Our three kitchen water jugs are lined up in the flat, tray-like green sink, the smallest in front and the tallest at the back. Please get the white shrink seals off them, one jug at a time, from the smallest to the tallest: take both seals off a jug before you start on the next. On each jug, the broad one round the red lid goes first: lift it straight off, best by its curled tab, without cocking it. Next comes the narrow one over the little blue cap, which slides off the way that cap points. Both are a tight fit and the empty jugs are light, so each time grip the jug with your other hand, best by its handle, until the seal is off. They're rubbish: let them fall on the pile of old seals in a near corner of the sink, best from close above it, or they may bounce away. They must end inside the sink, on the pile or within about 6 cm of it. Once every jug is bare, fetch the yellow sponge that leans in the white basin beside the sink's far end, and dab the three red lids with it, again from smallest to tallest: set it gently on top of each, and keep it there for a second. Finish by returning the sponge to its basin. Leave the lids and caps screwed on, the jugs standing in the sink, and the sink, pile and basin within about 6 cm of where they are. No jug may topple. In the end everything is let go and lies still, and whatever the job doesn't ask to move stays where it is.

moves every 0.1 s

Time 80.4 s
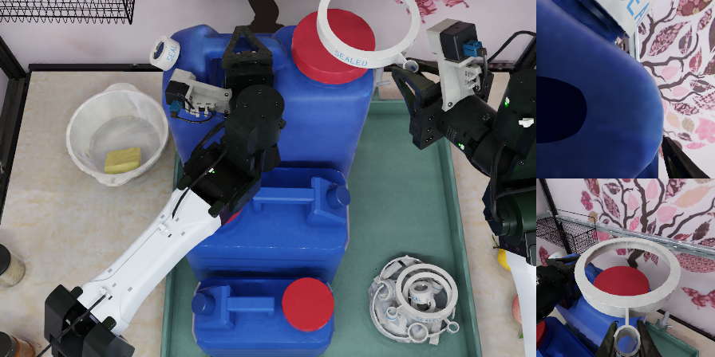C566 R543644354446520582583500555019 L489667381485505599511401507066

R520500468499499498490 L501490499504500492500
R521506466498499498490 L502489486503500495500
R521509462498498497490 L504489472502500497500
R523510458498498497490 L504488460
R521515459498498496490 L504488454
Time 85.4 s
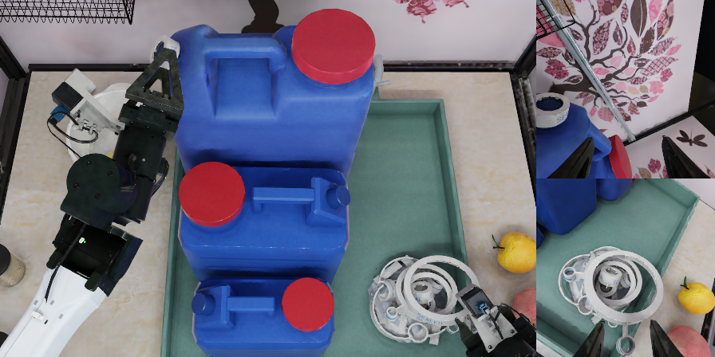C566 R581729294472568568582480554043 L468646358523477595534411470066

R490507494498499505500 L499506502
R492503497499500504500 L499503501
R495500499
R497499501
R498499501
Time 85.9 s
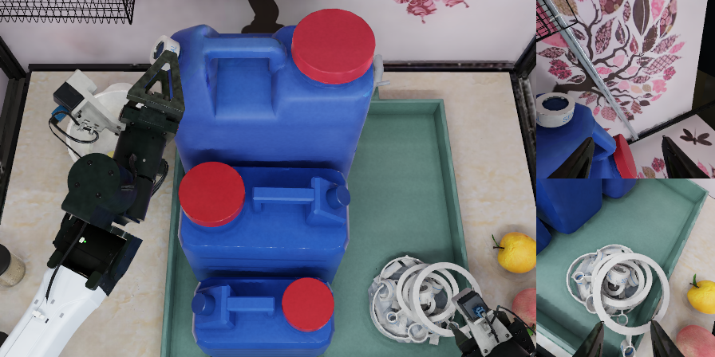C566 R579731293470568567582483554043 L468647359524478595536411471066

R499499501
hold
hold
hold
hold
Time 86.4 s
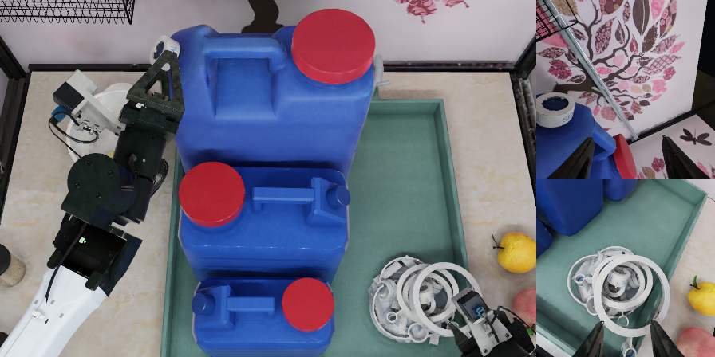C566 R579730293470568567583484554043 L468647359524478595536411471066

R505505497493501499500
R510511494486502499500
R515516491479503497500
R521518488475504495500
R525517487474505492500
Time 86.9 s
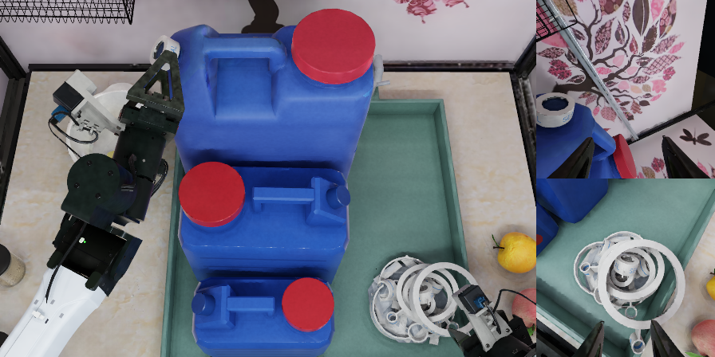C566 R580736291467578554583497555043 L468647359524478595536411471066

R527516487475505491500
R522512489481504491500
R522509491484504491500
R521507492486503491500
R520506493486502491500
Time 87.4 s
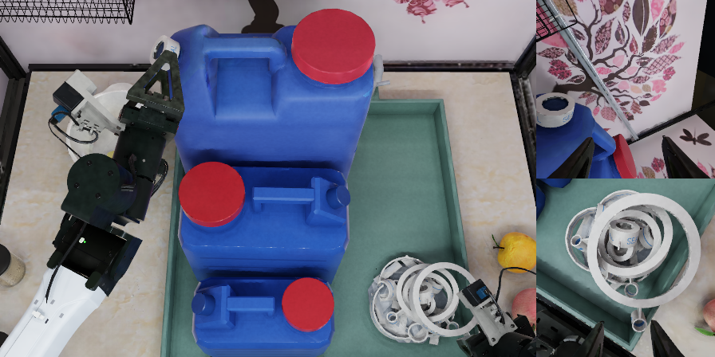C566 R584741288470588537585508552043 L468647359524478595536411471066

R519505495488502492500
R518504495489502492500
R518503496490502492500
R518503496490501492500
R517502497491501492500
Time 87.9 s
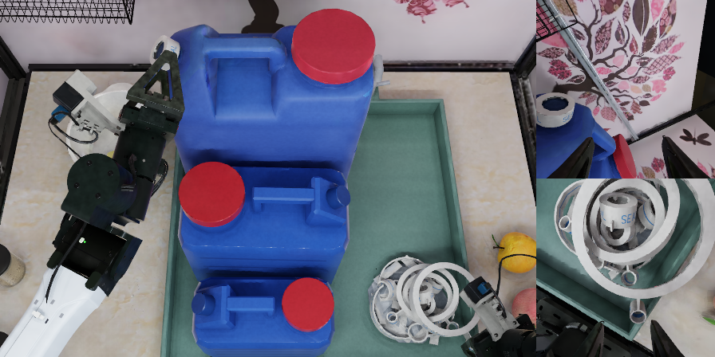C566 R587744285471593523586515549043 L468647359524478595536411471066

R515500498494501493500
R513498499497500493500
R512497500499500493500
R511497501499499494500
R511497501499499494500
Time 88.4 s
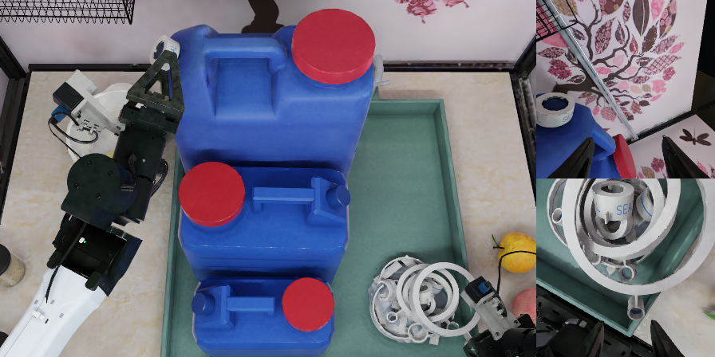C566 R588745285472594519587516547043 L468647359524478595535411471066

R511496501499499494500
R509497501500499495500
R506499500500499497500
R502500500
hold
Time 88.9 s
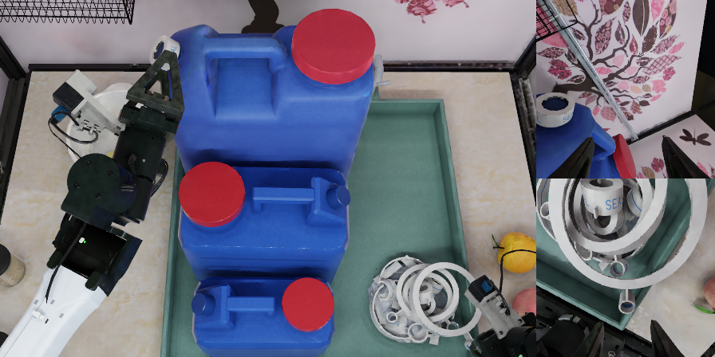C566 R591744285476595518587512547043 L468647359524478595535411471066

hold
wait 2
R498510502500500500494
R497520502500500500494
R495527502
R494529500
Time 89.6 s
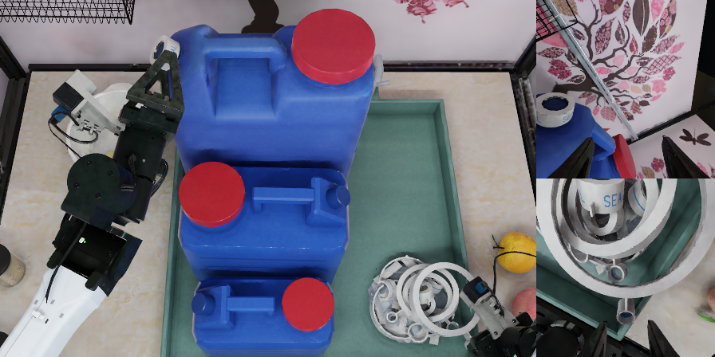C566 R590748285477596518586511549038 L468647359524478595535411471066

R496523502
R497519502
R498513501
R498509499
R498506498499502501462
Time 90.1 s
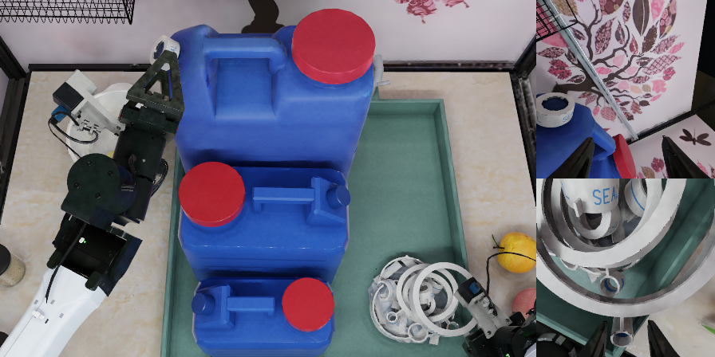C566 R590753287477595519586511550029 L468647359524478595535411471066

R496506497498502502462
R497506497498502501481
R499506497498502500482
R499506496498502500482
R499501495497501499490
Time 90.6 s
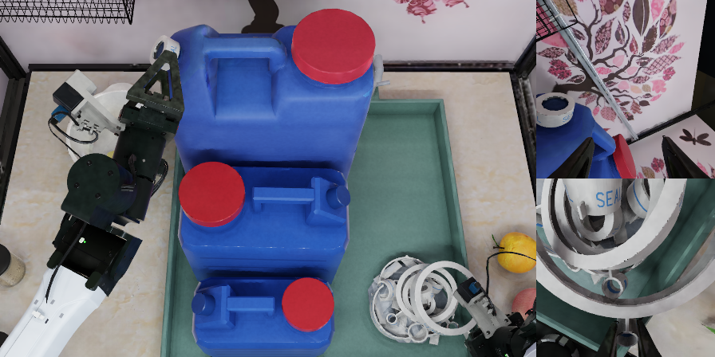C566 R589753287477595519587511549019 L468647359524478595535411471066

R499496495495501497490
R499486495493501493490
R500476496491501490490
R496469497490502488490
R492466499490504487490
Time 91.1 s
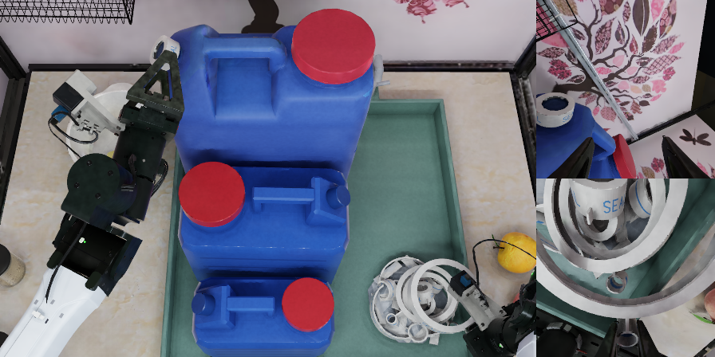C566 R588748288487599511585505552019 L468647359524478595535411471066

R486476498492505491490
R486485496495507496490
R489492495496508499490
R492493497498506500490
R493495499500504500490
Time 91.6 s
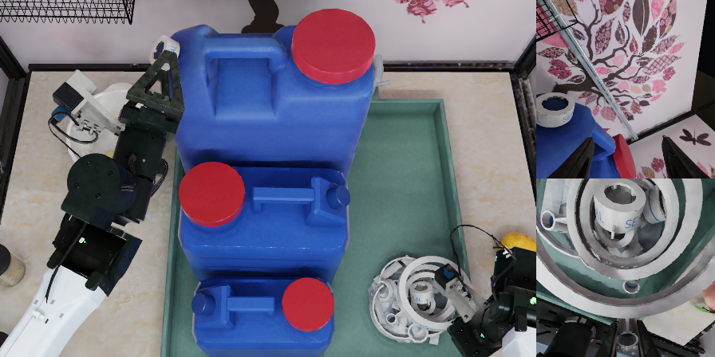C566 R584744288493600505587503549019 L468647359524478595535411471066

R494497500
R494499501
R495499500
R497502500
R498505500
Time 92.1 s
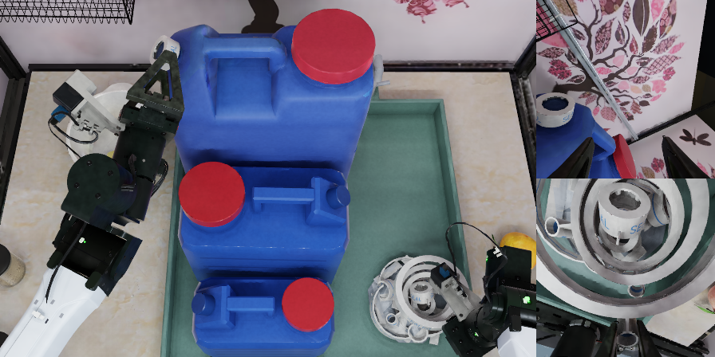C566 R582745288493600505588504547019 L468647359524478595535411471066

R499504500
hold
R499498501501500500526
R499498501501500500526
R499498500501500500522
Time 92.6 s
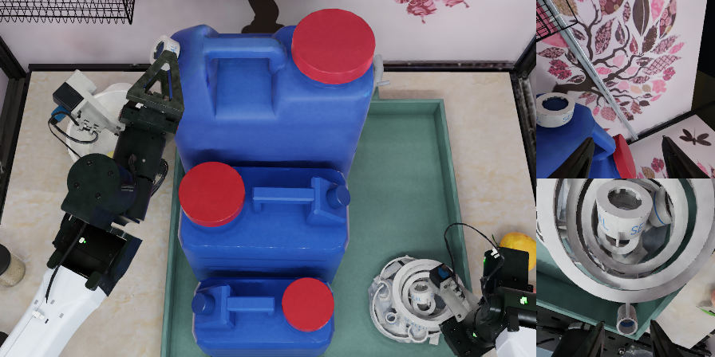C566 R582746288493600505588503547043 L468647359524478595535411471066

R499498500
R500498500
R500498500
hold
hold
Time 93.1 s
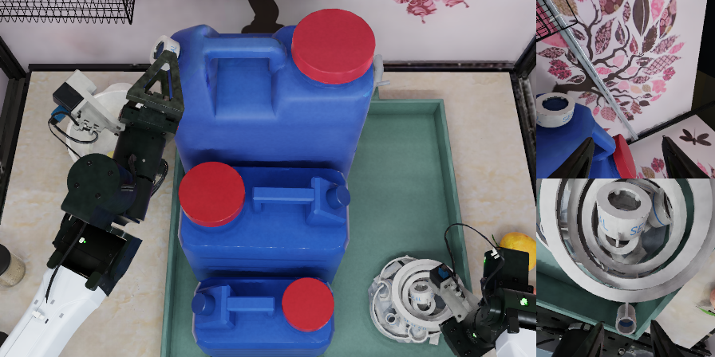C566 R582746288494600506588503547043 L468647359524478595535411471066

hold
hold
R500488500 L497501501502502502506
R500477499 L494502502503503505506
R498464502501499500500 L492503502504506507500
R496458502501498500500 L495500500506508508500
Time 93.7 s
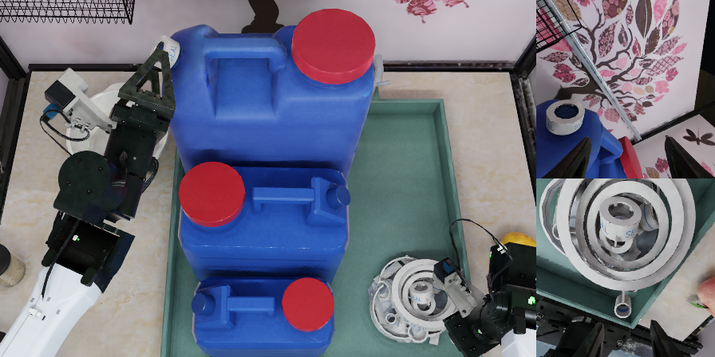C566 R582738290494599509588501547043 L464649360525478594538412470071

R494461500500498500500 L498498497507509508500
R489464502502496499523 L500497496507510508500
R485466505504494498523 L501498496507510508500
R483465510506493497513 L500498497508510508500
R489474508505496497500 L502498497507508507500
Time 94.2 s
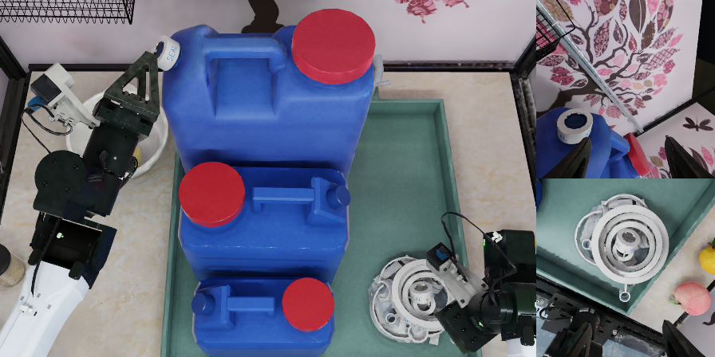C566 R576722294495598518583494556065 L460650361533475591542417462071

R489476511506496497500 L503498497507508507500
R486476514508495496500 L503499497507508507500
R483472518510493496500 L501501499506508507500
R481469522513493496500 L501503500506508508500
R482469524514494495500 L502504501506508508500
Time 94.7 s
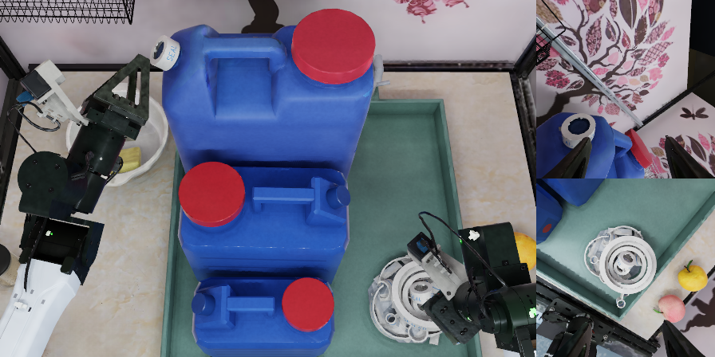C566 R570713298495596528576485564065 L458650361540472588544422456071

R482472524514494495500 L503506502505508508500
R481471526515495495500 L503509504505508508500
R479470529517495495500 L503511506504508508500
R479470529517495496500 L504513506504508507500
R477469531518495496500 L504513506504508507500
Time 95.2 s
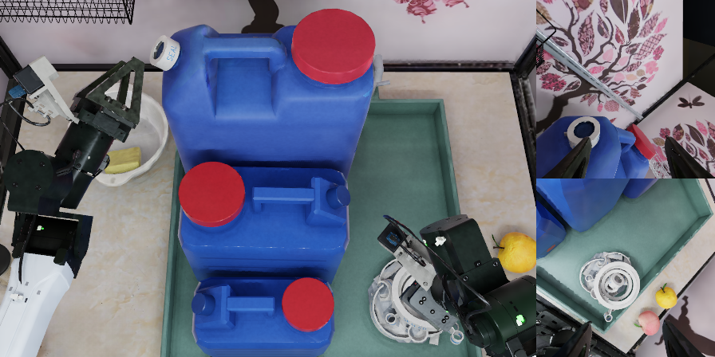C566 R559701305496590543564469571065 L456652362548470582545428447071

R476468531518495496500 L504512506504508507500
R475468531518495496500 L504511506504507507500
R473468531519495496500 L503511506504507507500
R472467531520495496500 L503512506504507507500
R472467531520495497500 L503513506504507507500
